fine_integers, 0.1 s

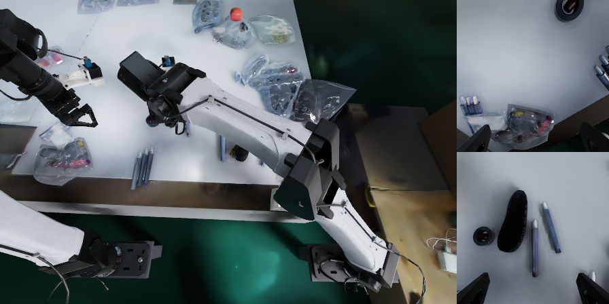R 387 144 123, 58 16 -80, 18 -98 -6, 94. L 358 405 138, 9 -2 -100, -66 -75 -4, 94. Camera 51 -3 554, 42 1 -91, 1 -100 -1
38657,14380,12264,-28684,-2339,-9380,9377,35848,40512,13809,-29208,11155,-1425,9369

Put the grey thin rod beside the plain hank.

38655,14375,11565,-28765,-2389,-9316,9450,35830,40505,13800,-29204,11184,-1402,9460
